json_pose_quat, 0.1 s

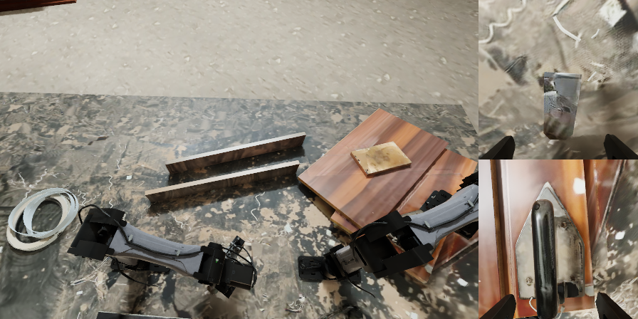R 116 -583 212, 7 -29 -95, -71 -69 16, 72. L -41 43 58, 1 -1 -100, -54 -84 1, 80. Camera -116 -23 897, 51 2 -86, 4 -100 0
{"right": {"position": [0.116, -0.583, 0.212], "rotation": [0.123, 0.914, -0.377, 0.087], "gripper": 0.072}, "left": {"position": [-0.041, 0.043, 0.058], "rotation": [0.005, 0.960, -0.280, 0.008], "gripper": 0.080}}

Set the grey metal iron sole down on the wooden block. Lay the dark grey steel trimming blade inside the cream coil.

{"right": {"position": [0.128, -0.593, 0.204], "rotation": [0.119, 0.918, -0.360, 0.117], "gripper": 0.071}, "left": {"position": [-0.046, 0.040, 0.042], "rotation": [-0.005, 0.953, -0.303, 0.000]}}
